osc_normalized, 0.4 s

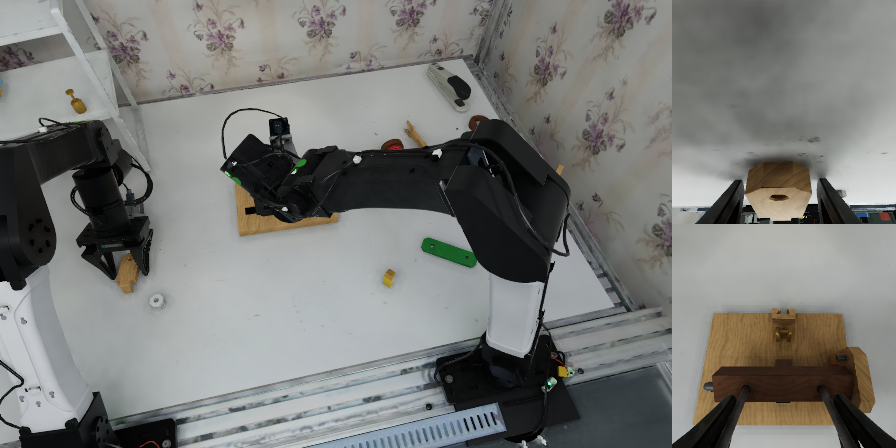R 360 -25 103, 70 -3 -71, -4 -100 0, 72. L 302 281 14, -45 4 -89, -10 -99 1, 54. Camera -115 -8 712, 52 -12 -84, -21 -98 0

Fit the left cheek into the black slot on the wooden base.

[0.000, 0.000, 0.000, 0.000, 0.000, 0.000, 0.35, 0.000, 0.000, -0.003, 0.000, 0.004, 0.000, -0.15]
